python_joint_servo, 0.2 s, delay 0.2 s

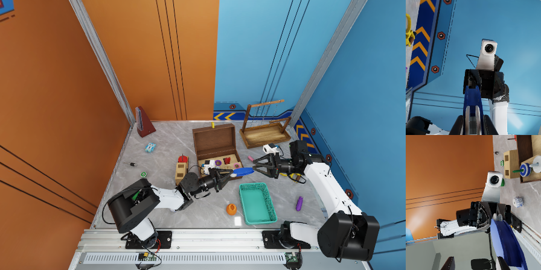R joints -5 72 58 -60 -80 21, 231 -159 264, 13 98 -16, -10 -15 -98, 40. L joints -52 91 28 70 18 -107, 219 -60 213, 34 -93 12, 20 19 96, 19. Camera -127 59 879, 65 1 -76, 0 -100 -1
right.servo_j([-0.089, 1.249, 1.012, -1.043, -1.403, 0.362])
right.gripper.move(0.040)
left.servo_j([-0.913, 1.583, 0.485, 1.226, 0.316, -1.865])
left.gripper.move(0.019)

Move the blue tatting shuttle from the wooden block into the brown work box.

right.servo_j([0.021, 1.135, 0.781, -0.537, -1.305, 0.837])
right.gripper.move(0.041)
left.servo_j([-0.905, 1.575, 0.480, 1.340, 0.298, -1.868])
left.gripper.move(0.000)
